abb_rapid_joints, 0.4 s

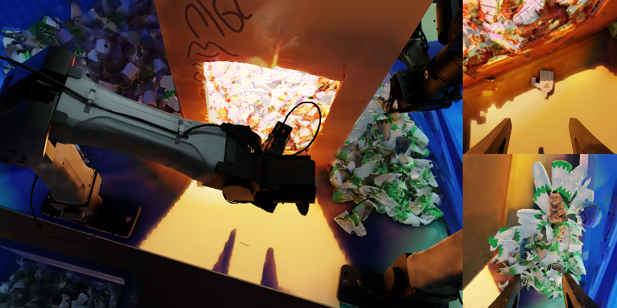R joints 9 97 85 -70 -4 -14, 329 -247 160, 12 8 -99, 39 -92 -3, 44. L joints -79 99 69 -50 -22 -62, 130 -15 92, 40 -8 -91, -25 -97 -2, 60. Camera -113 -30 717, 41 12 -90, 27 -96 0
T_ROB_R: MoveAbsJ [9.2,96.9,84.5,-70.2,-3.7,-13.7], vmax, fine, tool0;
T_ROB_R: g_MoveTo 44.1;
T_ROB_L: MoveAbsJ [-78.7,99.4,69.0,-49.5,-22.1,-62.0], vmax, fine, tool0;
T_ROB_L: g_MoveTo 60.4;

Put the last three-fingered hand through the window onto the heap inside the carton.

T_ROB_R: g_MoveTo 44.4;
T_ROB_L: MoveAbsJ [-76.6,101.4,66.8,-43.9,-22.2,-60.5], vmax, fine, tool0;
T_ROB_L: g_MoveTo 60.8;
